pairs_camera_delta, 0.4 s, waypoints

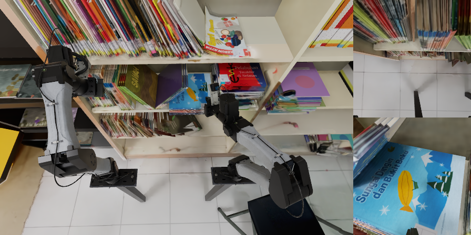R 144 -87 886, -34 -52 78, 93 -31 20, 0. L -339 -104 750, -1 5 100, 100 -3 1, 92. Camera 896, 0 -50 -87

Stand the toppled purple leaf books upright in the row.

R: position x=-19 y=+2 z=+14 rotation rx=+4.0 ry=-1.6 rz=-0.5
